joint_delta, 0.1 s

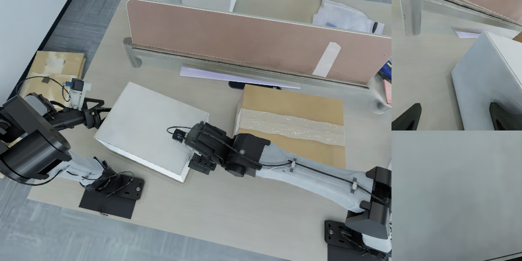R joints 77 131 116 -47 11 -7, 159 135 101, 30 41 -86, 95 -20 23, 89. L joints 55 88 42 -56 62 75, 234 476 96, 68 -58 -45, -42 -81 41, 89. Camera -36 107 749, 35 8 -93, 21 -98 0

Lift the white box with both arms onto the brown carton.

R510511570500487502501 L482486512431521505501
